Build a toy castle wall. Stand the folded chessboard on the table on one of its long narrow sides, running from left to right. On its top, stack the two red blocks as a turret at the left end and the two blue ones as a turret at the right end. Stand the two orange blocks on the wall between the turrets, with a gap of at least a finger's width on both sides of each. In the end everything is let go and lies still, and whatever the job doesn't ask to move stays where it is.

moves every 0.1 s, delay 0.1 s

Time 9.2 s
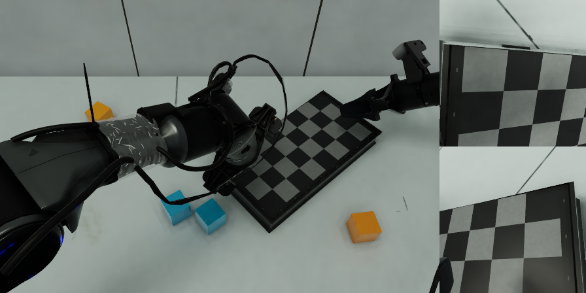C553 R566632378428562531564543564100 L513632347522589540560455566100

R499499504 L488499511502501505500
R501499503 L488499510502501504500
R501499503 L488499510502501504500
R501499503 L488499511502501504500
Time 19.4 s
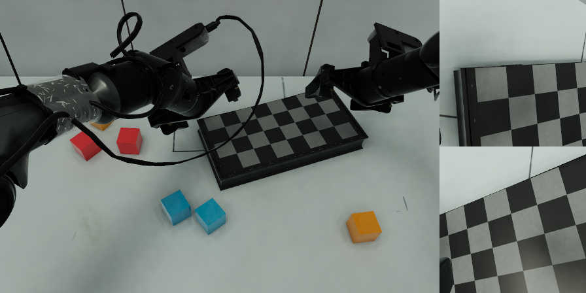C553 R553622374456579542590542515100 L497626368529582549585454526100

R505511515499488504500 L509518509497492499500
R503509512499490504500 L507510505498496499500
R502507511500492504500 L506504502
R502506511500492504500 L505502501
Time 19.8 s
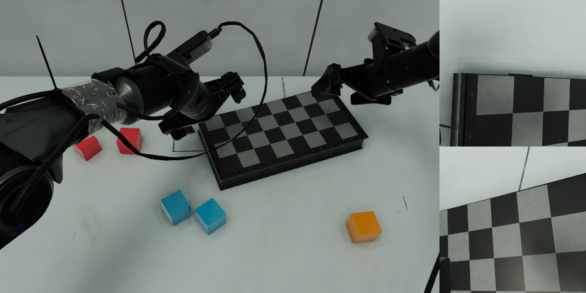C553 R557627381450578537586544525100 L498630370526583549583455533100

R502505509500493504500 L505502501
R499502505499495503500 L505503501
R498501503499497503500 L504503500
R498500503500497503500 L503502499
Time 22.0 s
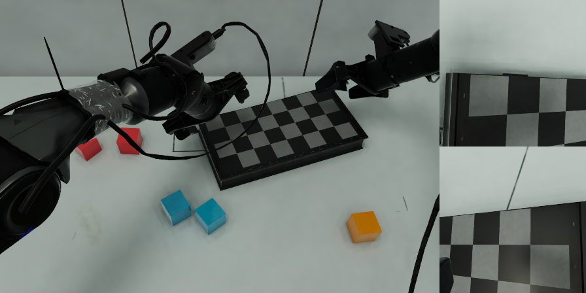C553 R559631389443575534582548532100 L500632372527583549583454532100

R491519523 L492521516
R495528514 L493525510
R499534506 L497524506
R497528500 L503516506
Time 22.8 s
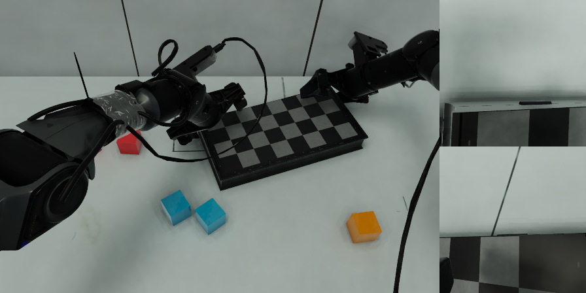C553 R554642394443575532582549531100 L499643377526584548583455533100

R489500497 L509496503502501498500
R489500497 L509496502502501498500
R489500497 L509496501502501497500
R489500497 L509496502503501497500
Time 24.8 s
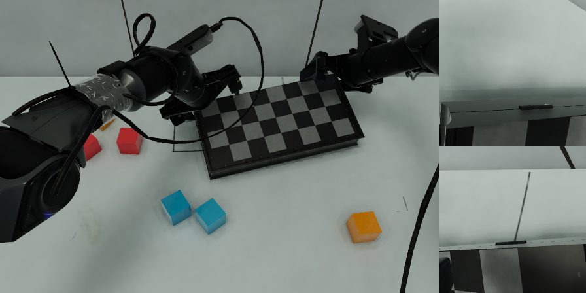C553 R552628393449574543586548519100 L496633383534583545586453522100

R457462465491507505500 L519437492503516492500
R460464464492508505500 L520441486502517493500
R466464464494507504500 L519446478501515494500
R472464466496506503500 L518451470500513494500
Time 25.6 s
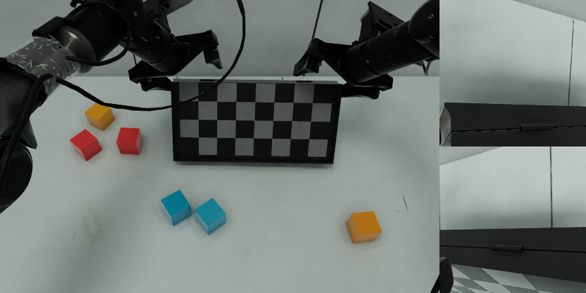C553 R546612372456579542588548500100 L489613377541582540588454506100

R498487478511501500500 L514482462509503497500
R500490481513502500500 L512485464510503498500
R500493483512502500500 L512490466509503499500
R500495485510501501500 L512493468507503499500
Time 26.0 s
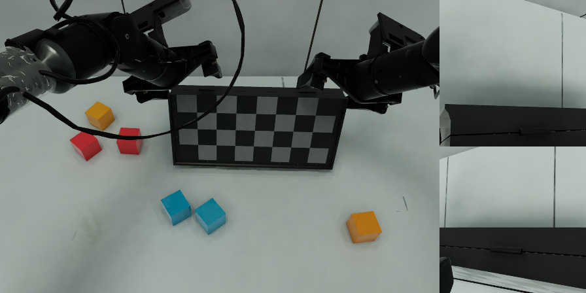C553 R546611363457575551588547505100 L489610369541577549588453500100

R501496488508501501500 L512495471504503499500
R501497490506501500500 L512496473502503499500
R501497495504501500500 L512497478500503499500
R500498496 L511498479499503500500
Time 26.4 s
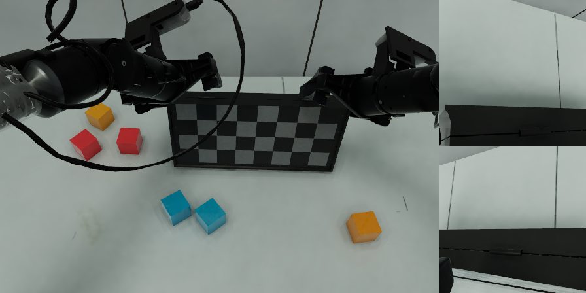C553 R546610359457571556588547508100 L489610364541574554588453497100

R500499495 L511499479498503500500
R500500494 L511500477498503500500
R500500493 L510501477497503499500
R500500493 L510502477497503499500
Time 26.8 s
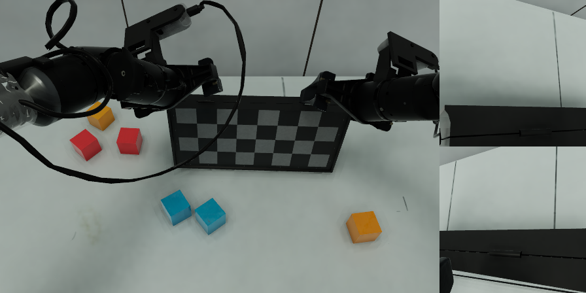C553 R546610357458570557588547508100 L489610362541573555589454495100

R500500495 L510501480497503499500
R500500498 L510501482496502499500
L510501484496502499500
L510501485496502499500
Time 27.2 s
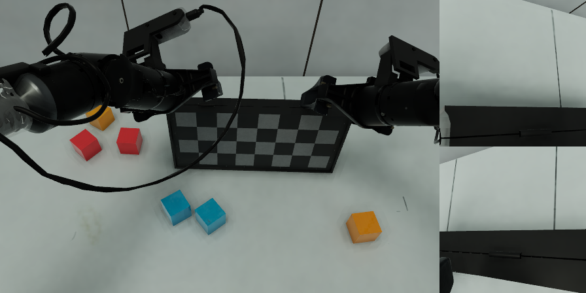C553 R546611356458570558588547508100 L489610360541572556589454495100

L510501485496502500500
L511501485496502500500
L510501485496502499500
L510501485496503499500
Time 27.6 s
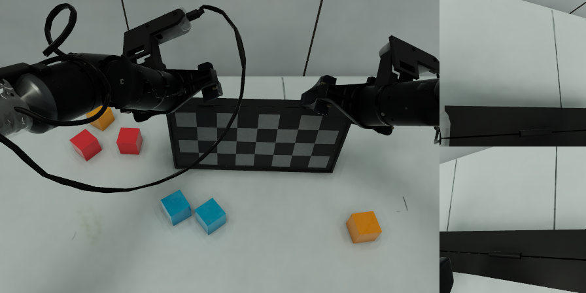C553 R546611356458570558588547508100 L489610360540572556589454495100

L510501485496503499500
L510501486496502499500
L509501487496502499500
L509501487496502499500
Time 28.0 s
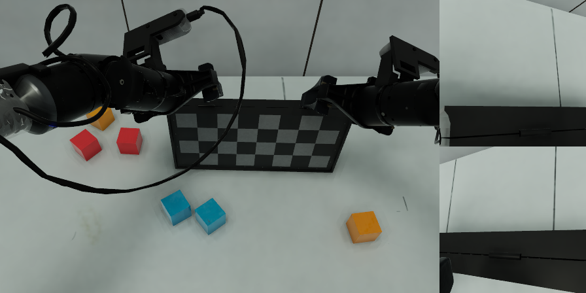C553 R546611356458570557588547508100 L489610360541573555589454495100

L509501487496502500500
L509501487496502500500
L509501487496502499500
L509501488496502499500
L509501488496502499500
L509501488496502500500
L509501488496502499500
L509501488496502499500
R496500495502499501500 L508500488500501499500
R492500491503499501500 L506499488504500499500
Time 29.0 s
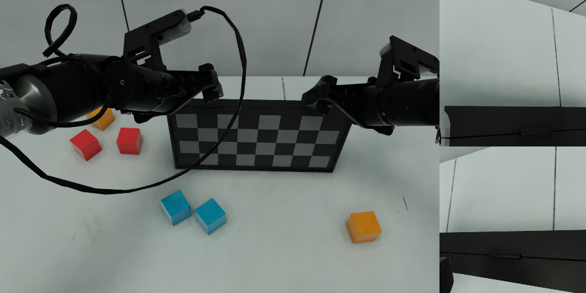C553 R546611355457570557588547508100 L489610360541573556589454495100

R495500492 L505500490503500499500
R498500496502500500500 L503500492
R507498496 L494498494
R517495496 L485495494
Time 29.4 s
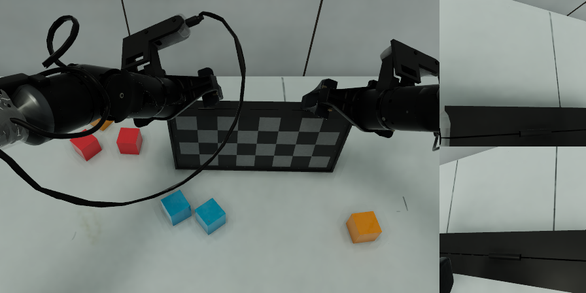C553 R546611354457569559588547509100 L489610358541570559588454494100

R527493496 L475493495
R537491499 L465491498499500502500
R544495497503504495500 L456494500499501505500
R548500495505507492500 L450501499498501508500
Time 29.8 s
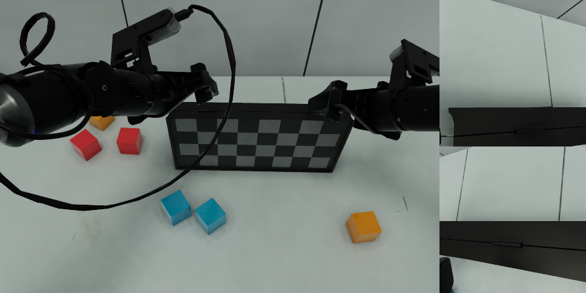C553 R549608351451568554585551513100 L485605358543567560587452491100

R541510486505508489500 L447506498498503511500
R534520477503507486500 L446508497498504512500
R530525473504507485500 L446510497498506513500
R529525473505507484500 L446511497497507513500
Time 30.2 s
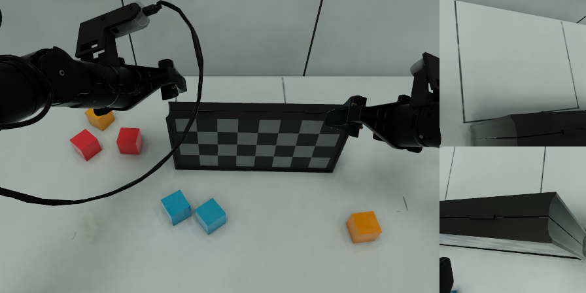C553 R555612343457571556589544513100 L471604359539570560591461487100

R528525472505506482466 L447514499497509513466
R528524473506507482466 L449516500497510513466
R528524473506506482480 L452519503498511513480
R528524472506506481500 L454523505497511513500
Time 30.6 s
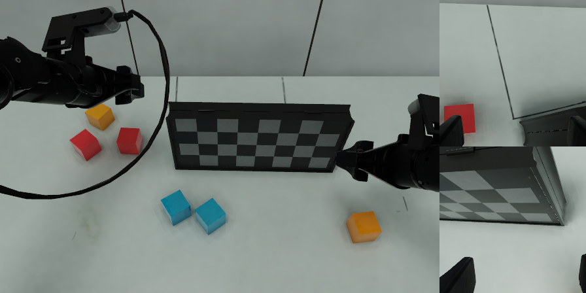C553 R556619331467574558594531515067 L458607361535574557594473477067

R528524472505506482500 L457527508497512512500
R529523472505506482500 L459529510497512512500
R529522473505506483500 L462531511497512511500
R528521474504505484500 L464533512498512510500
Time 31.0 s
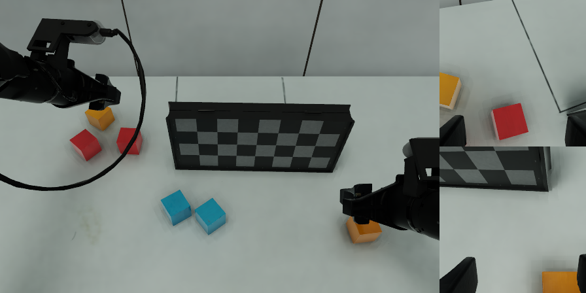C553 R558626320476576560597517517067 L447614366532578554593486465066

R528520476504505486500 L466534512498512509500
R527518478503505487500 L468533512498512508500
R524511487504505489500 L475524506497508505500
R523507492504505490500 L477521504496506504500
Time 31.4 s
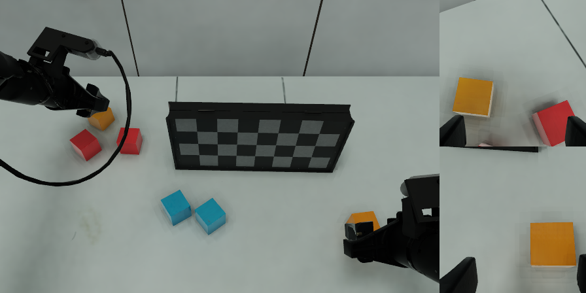C553 R560633311482578559598509518067 L439623371531580552589496454066

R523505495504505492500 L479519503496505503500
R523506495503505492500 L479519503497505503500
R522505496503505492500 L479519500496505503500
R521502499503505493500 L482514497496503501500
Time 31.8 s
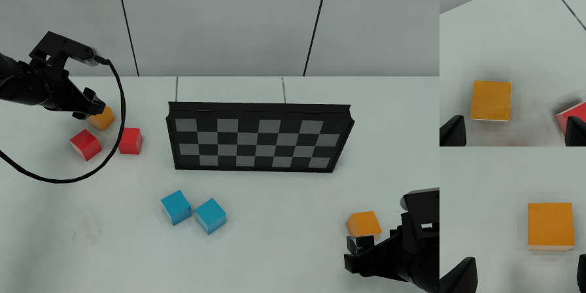C553 R560634308484579559598507518067 L436628375530581551587499450066

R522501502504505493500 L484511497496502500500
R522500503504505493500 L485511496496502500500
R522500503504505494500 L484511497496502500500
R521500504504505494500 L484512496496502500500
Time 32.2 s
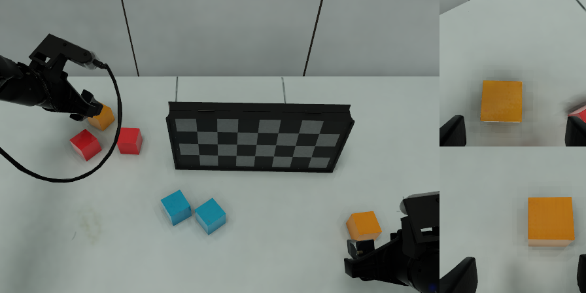C553 R561635307484579559598506518067 L435630376530581550586500449066

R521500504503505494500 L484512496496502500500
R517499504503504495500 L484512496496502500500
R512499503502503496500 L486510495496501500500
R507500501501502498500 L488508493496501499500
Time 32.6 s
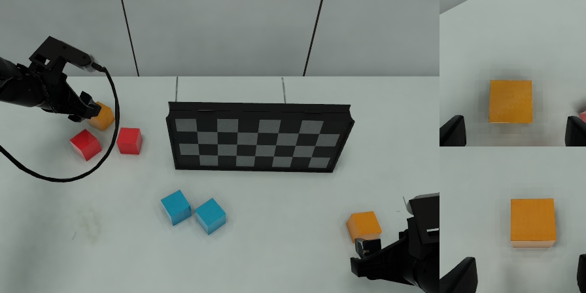C553 R565635308489578562599501515067 L433632377530581550585501447066

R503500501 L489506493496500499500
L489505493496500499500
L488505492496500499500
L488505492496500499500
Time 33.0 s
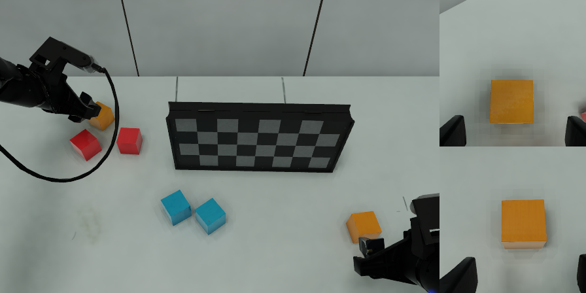C553 R566635308491578562599501514067 L433632377530581550585501447066

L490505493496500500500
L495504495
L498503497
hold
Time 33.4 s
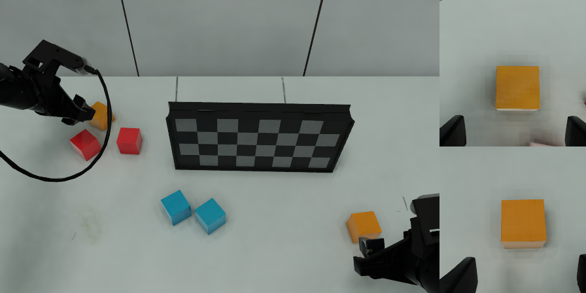C553 R566635308491578562599501514067 L431633376530583547585499447066

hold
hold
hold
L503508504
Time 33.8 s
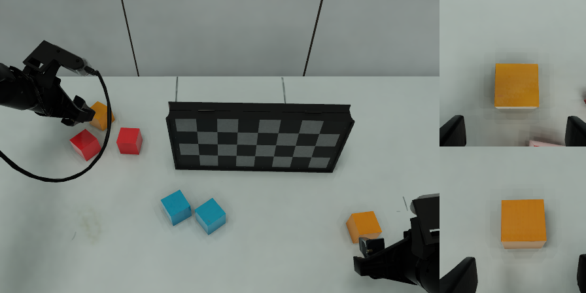C553 R566635308491578562599501514067 L430633375530583547585499447066

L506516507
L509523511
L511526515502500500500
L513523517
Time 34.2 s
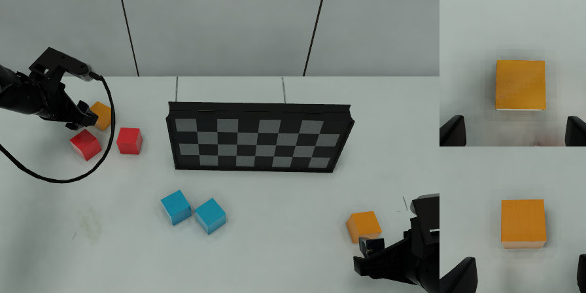C553 R566635308491578562599501514067 L431640377530584545585498448066

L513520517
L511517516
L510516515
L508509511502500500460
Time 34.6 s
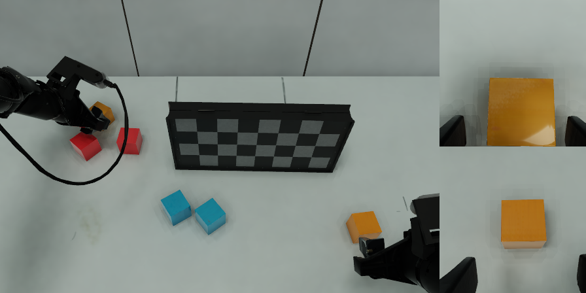C553 R566635308491578562599501514067 L434648382530584546585498448066

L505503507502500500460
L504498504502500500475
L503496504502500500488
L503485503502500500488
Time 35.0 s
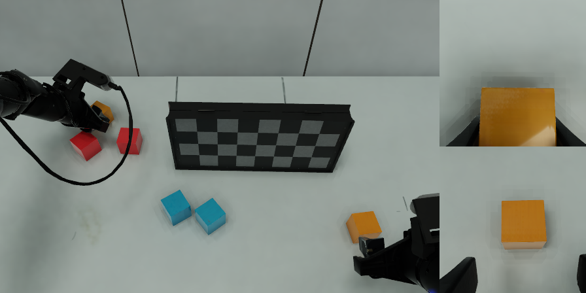C553 R566634308491578562599501514067 L435649383530584546585498447039

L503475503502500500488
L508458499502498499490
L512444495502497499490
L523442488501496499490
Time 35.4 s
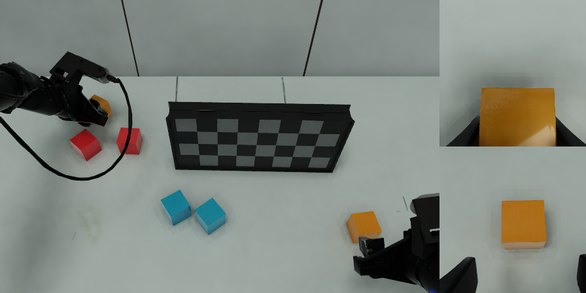C553 R566634308491578562599501514067 L436640383529583548586499450039

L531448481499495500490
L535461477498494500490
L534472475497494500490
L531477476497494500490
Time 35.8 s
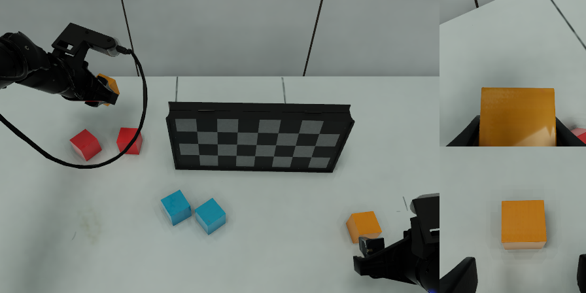C553 R566634308491578562599501514067 L446625378527583549589498455039

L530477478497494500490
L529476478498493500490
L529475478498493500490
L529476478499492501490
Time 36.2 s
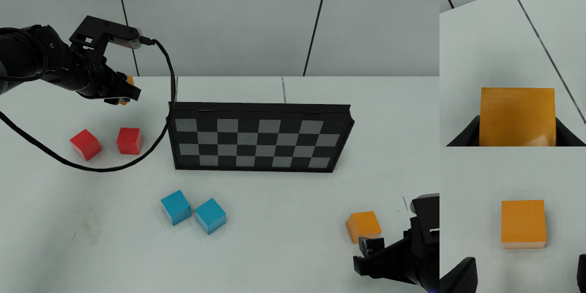C553 R566634308491578562599501514067 L456618372523584548592497461039

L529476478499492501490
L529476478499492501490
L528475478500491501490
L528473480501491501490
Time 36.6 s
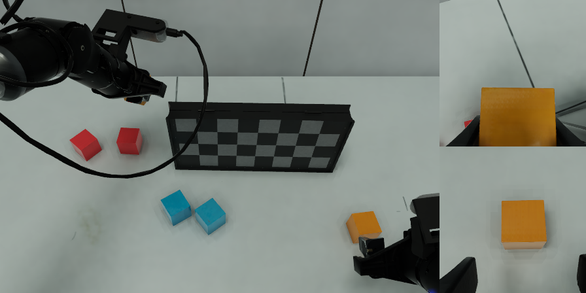C553 R566634308491578562599501514067 L467612365518586547595497470039

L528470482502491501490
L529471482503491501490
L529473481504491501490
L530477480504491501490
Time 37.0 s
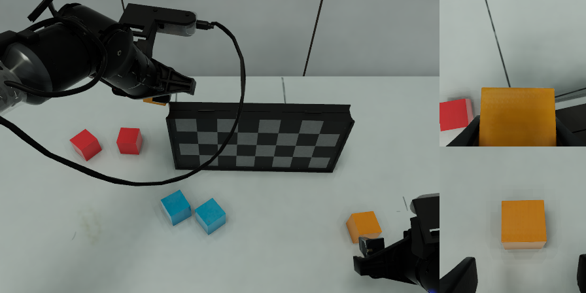C553 R566634308491578562599501514067 L479605358510586550598500480039

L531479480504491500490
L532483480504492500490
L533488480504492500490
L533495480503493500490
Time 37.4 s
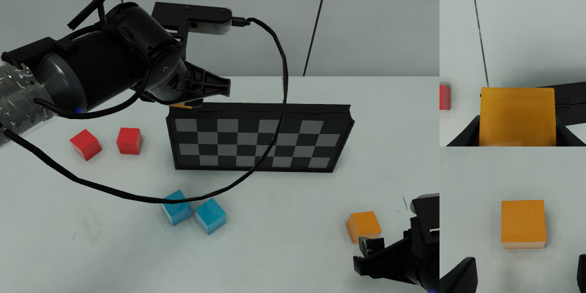C553 R566634308491578562599501514067 L489600352506584553599500488039

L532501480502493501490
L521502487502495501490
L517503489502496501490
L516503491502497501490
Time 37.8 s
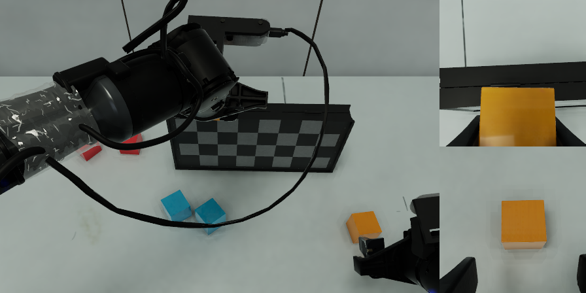C553 R566634308491578562599501514067 L498601347503584554600501494039

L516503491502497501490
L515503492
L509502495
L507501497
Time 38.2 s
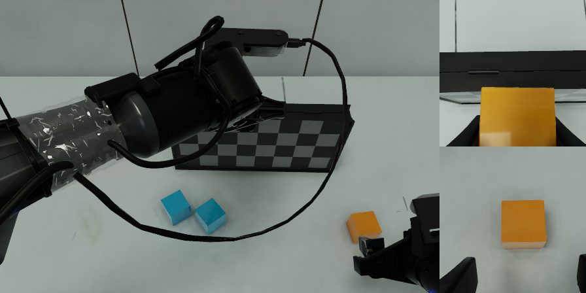C553 R566634308491578562599501514067 L503603344501584555600501496039

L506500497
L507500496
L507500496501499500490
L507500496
